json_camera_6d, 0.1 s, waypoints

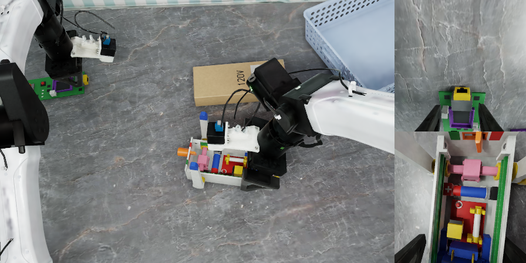R 96 67 728, -37 50 78, 8 -82 57, 87. L -282 -135 871, 9 44 89, 14 88 -45, 45. Camera 713, -9 -47 -88
{"right": {"position": [0.096, 0.067, 0.728], "rotation": [-0.927, -0.269, -0.260, 0.080, -0.821, 0.565], "gripper": 0.087}, "left": {"position": [-0.282, -0.135, 0.871], "rotation": [0.987, -0.160, -0.017, 0.136, 0.883, -0.450], "gripper": 0.045}}

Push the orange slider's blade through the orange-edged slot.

{"right": {"position": [0.089, 0.036, 0.705], "rotation": [-0.905, -0.257, -0.339, 0.065, -0.872, 0.485], "gripper": 0.088}, "left": {"position": [-0.280, -0.127, 0.883], "rotation": [0.988, -0.153, -0.014, 0.129, 0.877, -0.463], "gripper": 0.046}}
